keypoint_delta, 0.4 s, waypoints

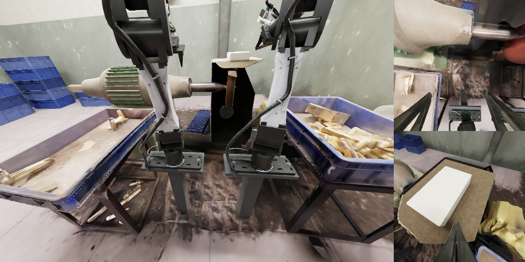R 300 3 743, -34 59 73, 91 2 41, 0. L -117 43 614, 3 88 47, 100 1 -9, 92. Camera 703, -3 54 84, 100 6 0

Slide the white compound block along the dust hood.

R496510503500500501500500501 L498501506514489505514506501
